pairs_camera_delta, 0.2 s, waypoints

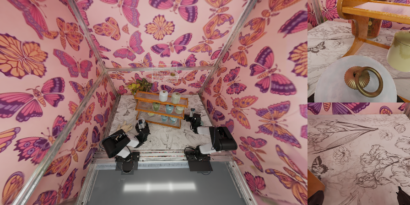R 385 129 938, 7 -41 91, 100 2 -7, 94. L -124 204 872, -21 -58 79, 97 -19 12, 75. Camera 893, -1 -63 -77

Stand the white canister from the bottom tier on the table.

R: position x=+0 y=+0 z=+0 | L: position x=-23 y=+21 z=+9 rotation rx=-2.5 ry=-3.8 rz=-2.7 grip=-17
